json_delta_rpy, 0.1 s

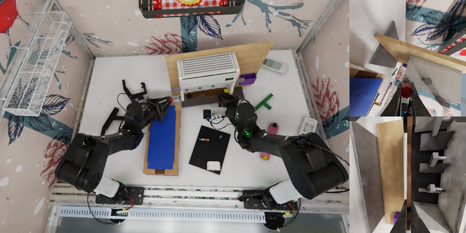R 412 -119 132, 90 40 -19, 20 2 98, 6. L 386 101 129, 72 -67 -20, 33 7 94, 17. Camera 0 5 853, 39 8 -92, 3 -100 -8

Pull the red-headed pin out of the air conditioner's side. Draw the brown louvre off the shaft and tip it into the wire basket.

{"right": {"grip": 0.00}, "left": {"position": {"x": 0.2, "y": 1.6, "z": 0.4}, "grip": 0.12}}
